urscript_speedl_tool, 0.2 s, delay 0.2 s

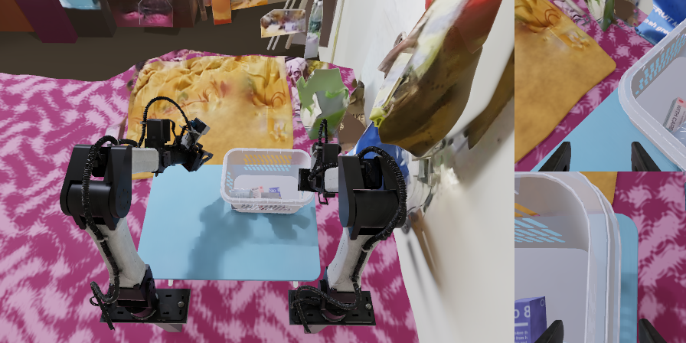R 172 859 533, -12 84 53, 99 14 2, 54. L -159 787 593, 58 60 54, 69 -2 -72, 47. Camera 952, 1 83 55, 100 -1 0

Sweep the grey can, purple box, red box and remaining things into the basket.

speedl(in_tool([-0.001, 0.001, -0.001, 0.01, 0.02, -0.01]), a=5) # right
rq_move(107) # right
speedl(in_tool([0.000, 0.000, 0.000, 0.00, 0.00, 0.00]), a=5) # left
rq_move(105) # left
